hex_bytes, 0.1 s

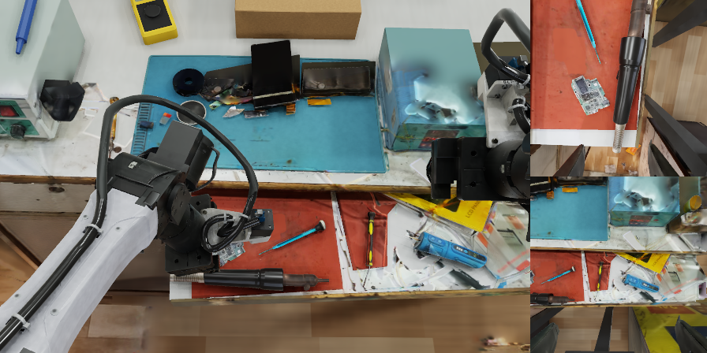R 251 522 271, 0 89 46, 100 -1 1, 92. L -70 712 232, 28 96 0, 9 -2 -100, 49. Camera 837, 1 89 45, 100 -1 0

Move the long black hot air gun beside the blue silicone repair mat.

8008008008008008000007FB8017F68008008007AD
